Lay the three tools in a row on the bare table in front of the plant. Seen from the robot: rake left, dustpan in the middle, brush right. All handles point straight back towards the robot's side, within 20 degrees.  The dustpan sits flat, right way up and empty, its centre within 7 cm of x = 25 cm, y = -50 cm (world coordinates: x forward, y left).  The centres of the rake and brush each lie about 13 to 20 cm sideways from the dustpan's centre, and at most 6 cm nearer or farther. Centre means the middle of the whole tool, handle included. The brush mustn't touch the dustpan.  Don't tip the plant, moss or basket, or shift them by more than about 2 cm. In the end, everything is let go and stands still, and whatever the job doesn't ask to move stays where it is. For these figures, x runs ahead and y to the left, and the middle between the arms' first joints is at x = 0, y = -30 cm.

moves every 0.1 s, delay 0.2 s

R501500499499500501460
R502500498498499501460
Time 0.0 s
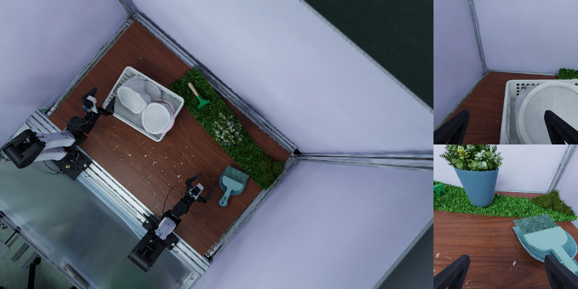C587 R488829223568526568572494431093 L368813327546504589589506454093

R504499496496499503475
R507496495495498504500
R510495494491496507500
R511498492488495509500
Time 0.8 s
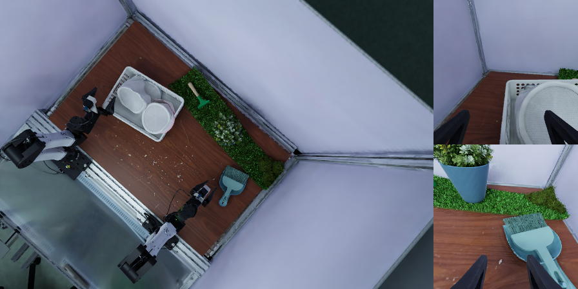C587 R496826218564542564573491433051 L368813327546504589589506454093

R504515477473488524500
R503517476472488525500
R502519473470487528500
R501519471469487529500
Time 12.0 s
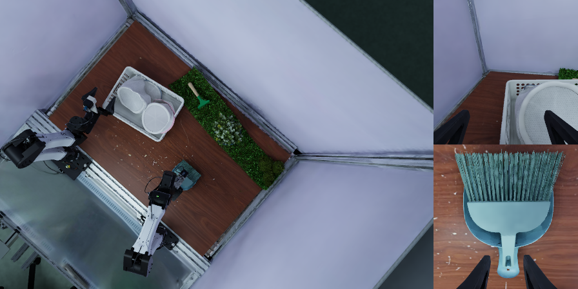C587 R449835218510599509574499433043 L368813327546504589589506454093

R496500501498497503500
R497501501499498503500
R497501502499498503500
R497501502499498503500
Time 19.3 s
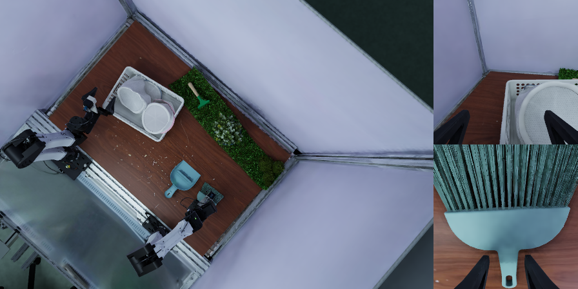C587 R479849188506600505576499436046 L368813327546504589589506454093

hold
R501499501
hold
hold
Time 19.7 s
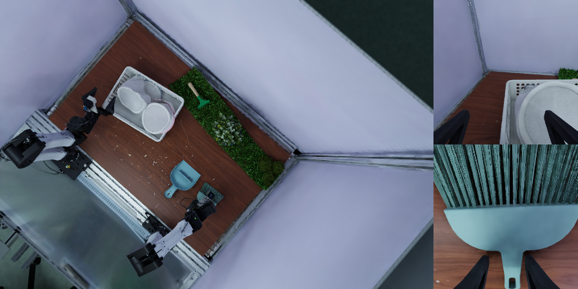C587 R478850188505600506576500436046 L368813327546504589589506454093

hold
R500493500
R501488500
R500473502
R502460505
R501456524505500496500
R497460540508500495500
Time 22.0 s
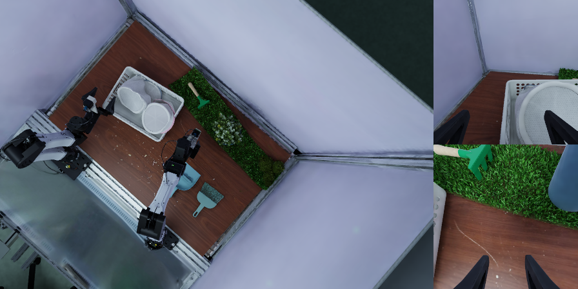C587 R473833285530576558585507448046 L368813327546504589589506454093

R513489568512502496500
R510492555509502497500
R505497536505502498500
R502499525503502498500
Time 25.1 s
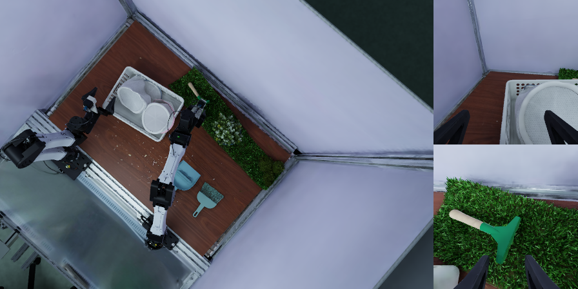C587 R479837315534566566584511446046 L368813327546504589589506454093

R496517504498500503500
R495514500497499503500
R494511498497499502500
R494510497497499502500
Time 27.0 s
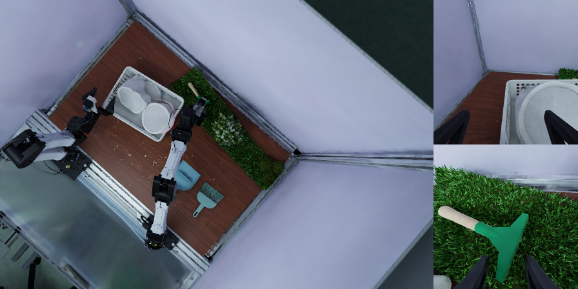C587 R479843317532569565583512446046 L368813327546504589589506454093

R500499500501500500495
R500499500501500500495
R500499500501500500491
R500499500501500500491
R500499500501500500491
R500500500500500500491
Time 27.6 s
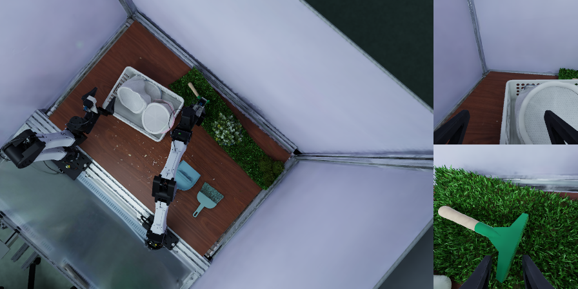C587 R479843317532568565583512446034 L368813327546504589589506454093

R500500499500500500491
R500500499500500500491
R500500499500500500491
R501498500500500500491
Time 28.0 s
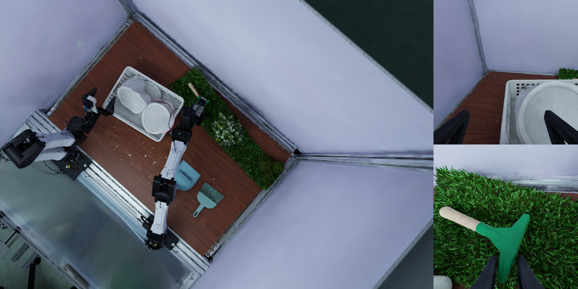C587 R478843317532568566583513446023 L368813327546504589589506454093

R501498500500500500491
R501497500500500499495
R501497500500500499495
R501497500500500500495
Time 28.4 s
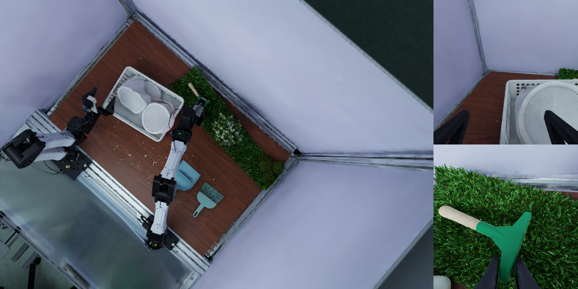C587 R478843317532568565583513446021 L368813327546504589589506454093

R501498500500500500506
R500497500
R501498500
R500498500
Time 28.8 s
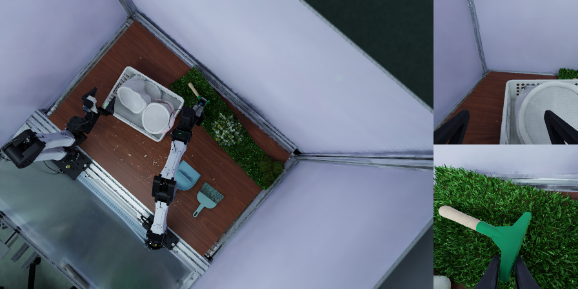C587 R478843317532569565583513446021 L368813327546504589589506454093

R501498500
R500498500
R500498500
R500498500
R500498500
R500498500
R501498500
R500498500
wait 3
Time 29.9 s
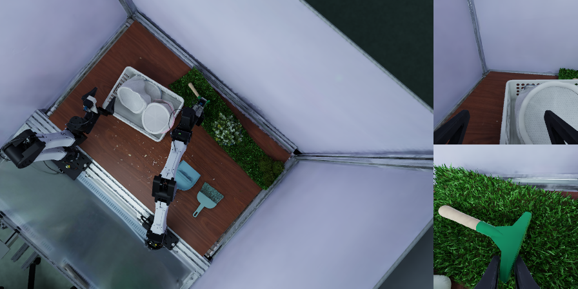C587 R478843317532569565583512446021 L368813327546504589589506454093

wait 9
R500493501501500499500
R501486501502500499500
R501469500505500498500
R501452499508500497500
R501433494512500496500
R501423491514500496500
R501427490514500496500
R501436492513500496500
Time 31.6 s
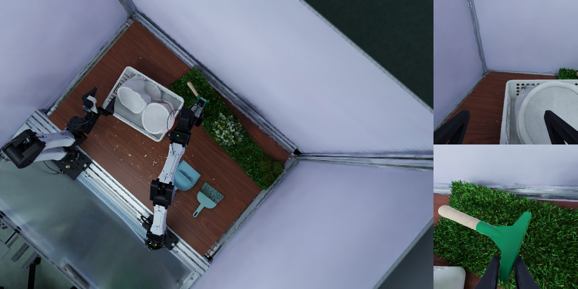C587 R477825314533563571584515447021 L368813327546504589589506454093

R502459495510500497500
R503477496506500498500
R504493499503500499500
R504499500
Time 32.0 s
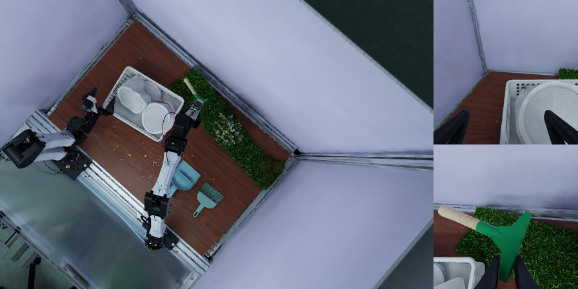C587 R477810312535555576584518449021 L368813327546504589589506454093

R504499500
R504499500
R504499500
R504499500
R504499500
R504498501
R503496501
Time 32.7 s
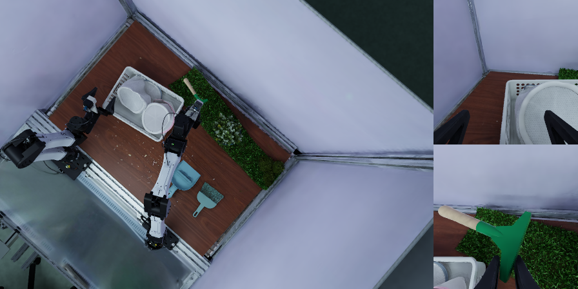C587 R477811312535555576584518449021 L368813327546504589589506454093

R501496501
R499498501
hold
hold
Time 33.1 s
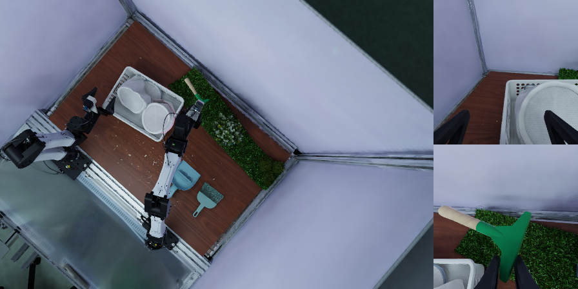C587 R478810312535554577584518449021 L368813327546504589589506454093

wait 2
R497497496500497500500
R494494493500495500500
R486486484499488501500
R481477477499483501500
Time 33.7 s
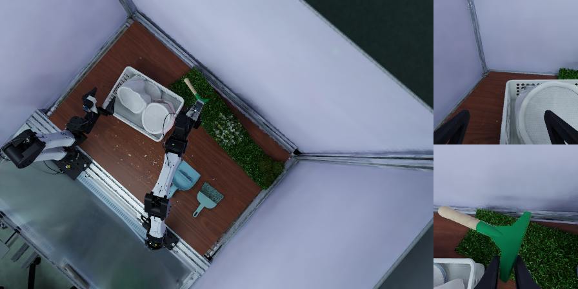C587 R476810310533554577586518451021 L368813327546504589589506454093

R474471465499475501500
R468470455498469502500
R463480446496463502500
R461491442494459501500
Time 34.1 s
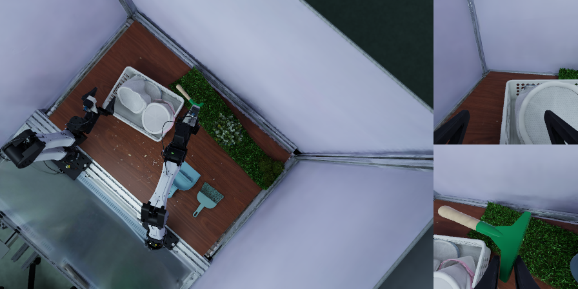C587 R471799299515553583594519471021 L368813327546504589589506454093

R460508439492457501500
R459519436491456501500
R460530434491455501500
R460535433491455501500
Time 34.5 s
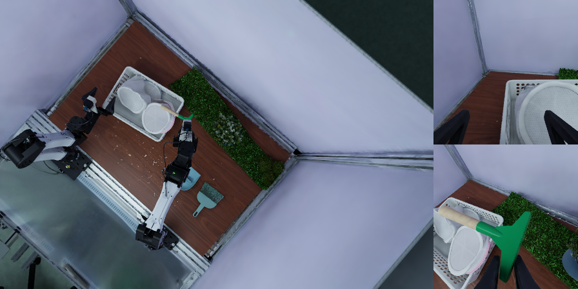C587 R463795280486556581599515507021 L368813327546504589589506454093

R461541435492454500500
R460545436492454500500
R459550441492454500500
R459554445491455501500
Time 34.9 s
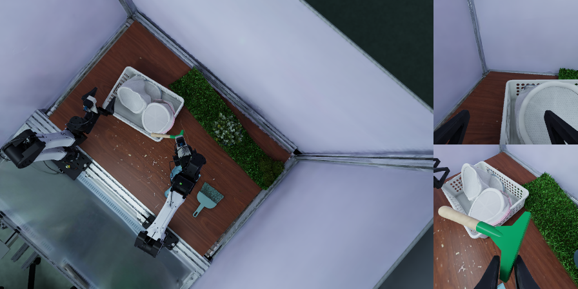C587 R456804262460563567589510544021 L368813327546504589589506454093

R458562456489455502500
R459568464487456502500
R456565480487457502500
R452558493488458500500
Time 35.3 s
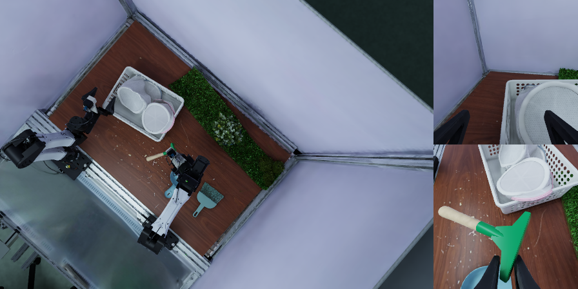C587 R449818252443569545568509572021 L368813327546504589589506454093

R456551501488464500500
R463549501487471500500
R477544493487482502500
R486540486487491503500
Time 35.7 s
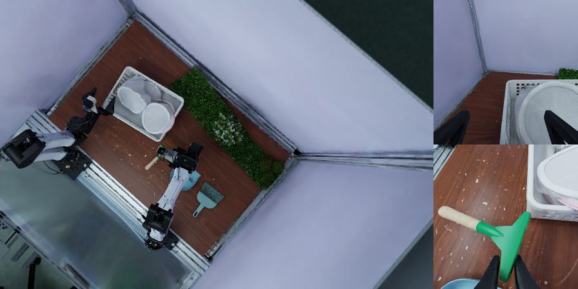C587 R437833257435574520536507593021 L368813327546504589589506454093

R490532481488496504500
R491527482488498505500
R492524483488499505500
R491520483487499506500
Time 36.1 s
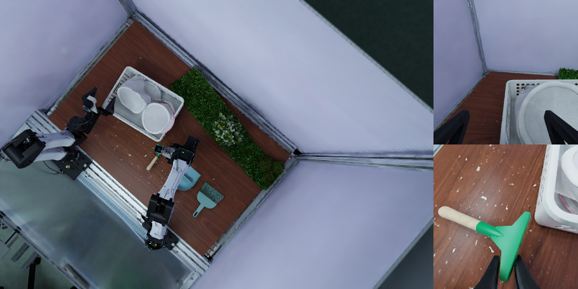C587 R436840258436575515529506595021 L368813327546504589589506454093

R491519482487499506500
R490518481486500506500
R490518481486500506500
R490518481486500506500
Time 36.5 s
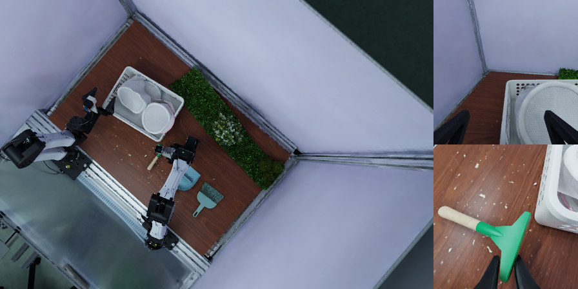C587 R436841258436576515529505596021 L368813327546504589589506454093

R491516482486500506500
R492509484489500505500
R494501489493500504500
R496496494496500502500
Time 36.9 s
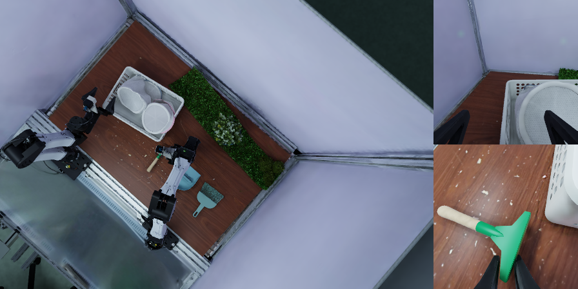C587 R435846255434574508528515595021 L368813327546504589589506454093

R497497497
R498497499
R499498502
R499498503
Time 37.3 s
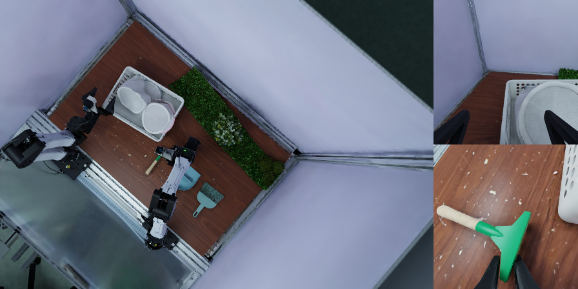C587 R434845253432574505528519594021 L368813327546504589589506454093

R500498503
R500498503
R501498503
R501498503
R500499502
hold
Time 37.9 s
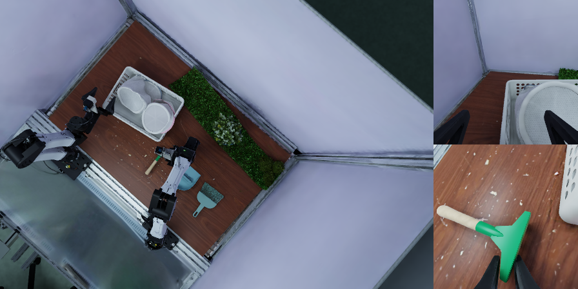C587 R434845253433574505528519594021 L368813327546504589589506454093

hold
hold
R500500500501500500527
R500500500501500500527
R500500500501500500516
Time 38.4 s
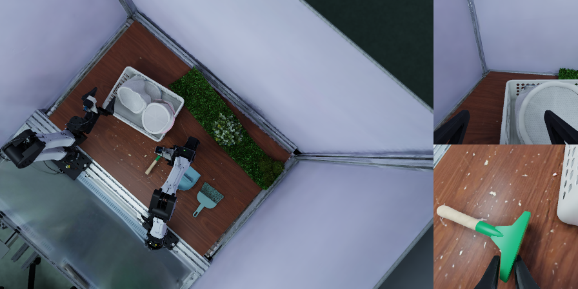C587 R434845254432573506528518594038 L368813327546504589589506454093

hold
hold
hold
R504497499
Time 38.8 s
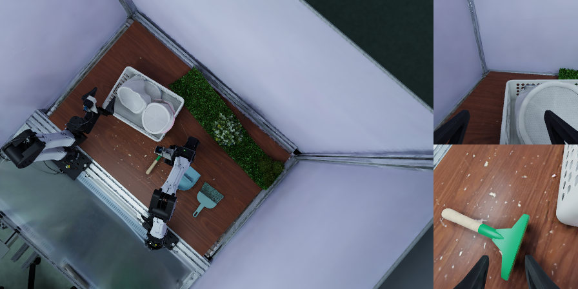C587 R434845254432573506528518594047 L368813327546504589589506454093

R507493499
R515481498500502500500
R521470498500504500500
R527457499500510499500
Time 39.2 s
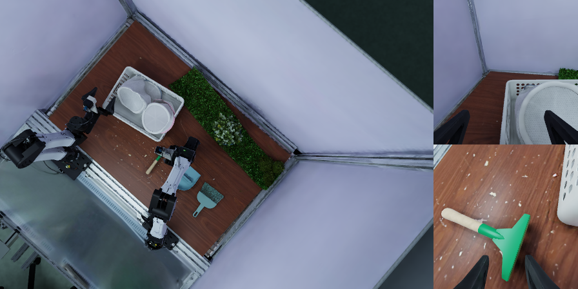C587 R434844254432573506528519594047 L368813327546504589589506454093

R528449497500514499500
R523446496500517499500
R518445498500518500500
R513457499500515500500
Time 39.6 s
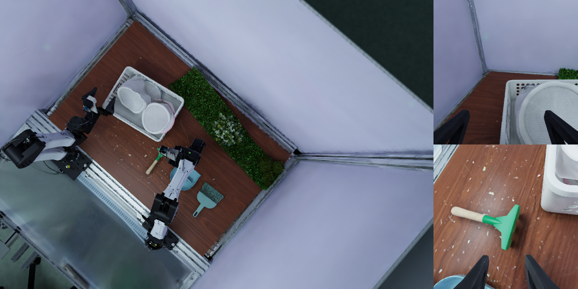C587 R442834253433573513538518591047 L368813327546504589589506454093

R509468499499512501500
R507480499499508500500
R505486500500506500500
R505487500501504499500
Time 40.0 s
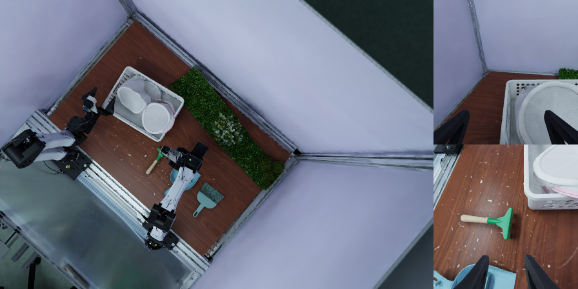C587 R444826253435573520548519585047 L368813327546504589589506454093

R505487500502503499500
R505488500502503499500
R505488500502502499500
R505490500
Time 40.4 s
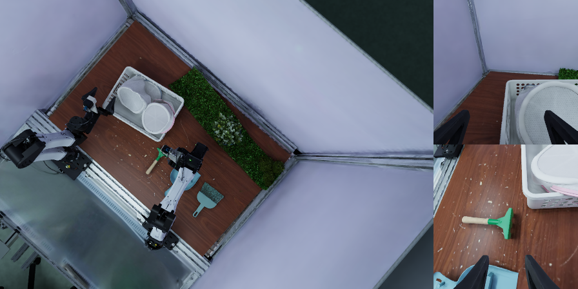C587 R444825253435573521550520585047 L368813327546504589589506454093

R503493501
R501496501
R500498501
hold
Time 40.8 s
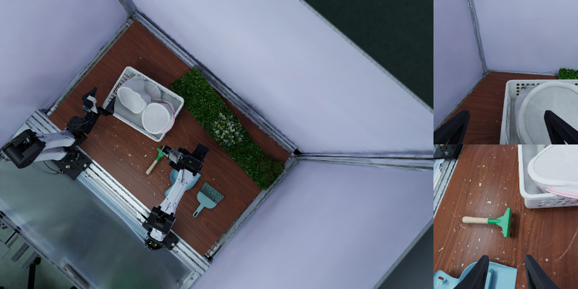C587 R445822253436574523551518584047 L368813327546504589589506454093

hold
hold
hold
hold
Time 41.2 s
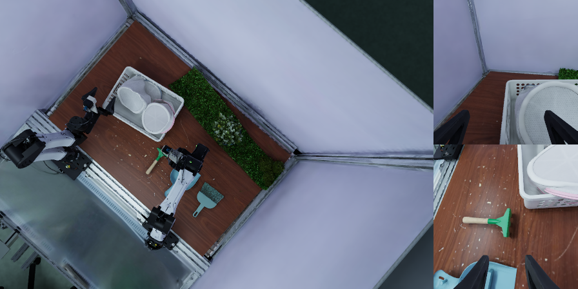C587 R445822253436574523551518584047 L368813327546504589589506454093

hold
hold
hold
hold
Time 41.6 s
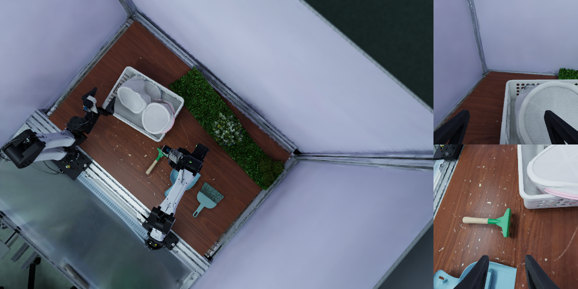C587 R445822253436574523551518584047 L368813327546504589589506454093

hold
hold
hold
hold
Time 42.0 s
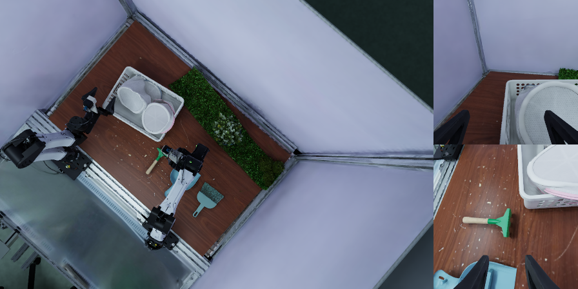C587 R445822253436574523551518584047 L368813327546504589589506454093

hold
hold
hold
hold
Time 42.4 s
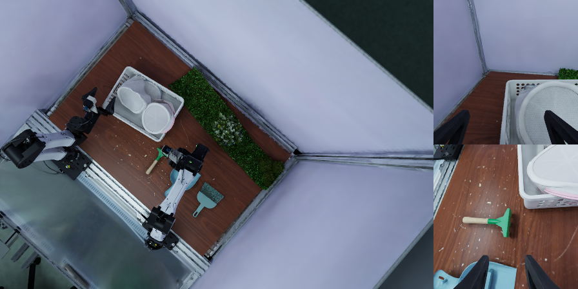C587 R445822253436574523551518584047 L368813327546504589589506454093

done
